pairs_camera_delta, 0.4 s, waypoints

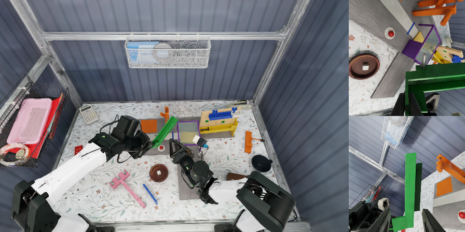R 0 112 806, -49 -73 47, 43 27 86, 41. L -104 126 821, 50 17 85, 55 -82 -15, 3. Camera 925, -1 -63 -78

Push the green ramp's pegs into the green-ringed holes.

R: position x=+0 y=+0 z=+0 grip=-1 | L: position x=+2 y=-4 z=-5 rotation rx=+0.9 ry=+0.9 rz=-0.4 grip=-3
